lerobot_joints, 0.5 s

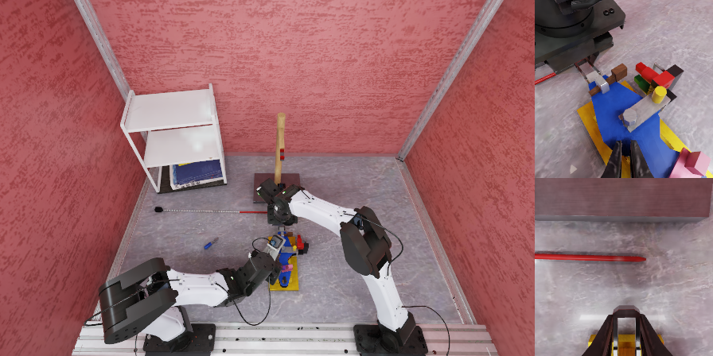R joints 44 128 103 -52 13 41, 376 2 54, 31 -2 -95, 2 -100 2, 24. L joints -61 83 24 23 -21 -13, 226 24 78, 69 -49 -54, -58 -81 -1, 8. Camera -116 57 901, 63 0 -77, 1 -100 1
{"right_j1.pos": 43.9, "right_j2.pos": 128.0, "right_j3.pos": 103.2, "right_j4.pos": -52.2, "right_j5.pos": 12.7, "right_j6.pos": 40.8, "right_grip.pos": 27, "left_j1.pos": -61.0, "left_j2.pos": 82.6, "left_j3.pos": 24.4, "left_j4.pos": 23.2, "left_j5.pos": -21.2, "left_j6.pos": -13.4, "left_grip.pos": 9}

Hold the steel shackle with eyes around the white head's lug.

{"right_j1.pos": 44.4, "right_j2.pos": 127.1, "right_j3.pos": 103.5, "right_j4.pos": -53.5, "right_j5.pos": 12.2, "right_j6.pos": 41.0, "right_grip.pos": 15, "left_j1.pos": -61.1, "left_j2.pos": 83.5, "left_j3.pos": 24.3, "left_j4.pos": 23.3, "left_j5.pos": -21.4, "left_j6.pos": -13.3, "left_grip.pos": 9}
